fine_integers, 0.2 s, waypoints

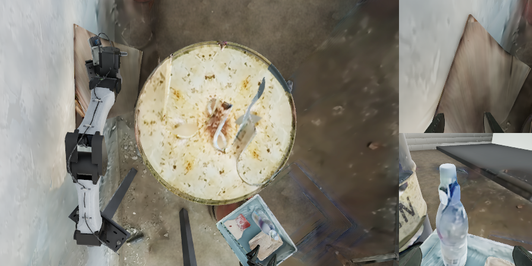R 262 -457 667, 97 17 -18, 17 -98 2, 92. L 425 625 762, -2 68 -73, 79 -44 -43, 40. Camera 476 296 1850, 0 -13 -99, 65 -76 10
26235,-45747,66666,-23318,-2203,-19426,9187,42455,62548,76153,-21841,-10703,-4008,3986

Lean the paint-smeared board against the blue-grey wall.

26246,-45722,66693,-23318,-2204,-19426,9220,41679,63111,78501,-21283,-10940,-4015,4030
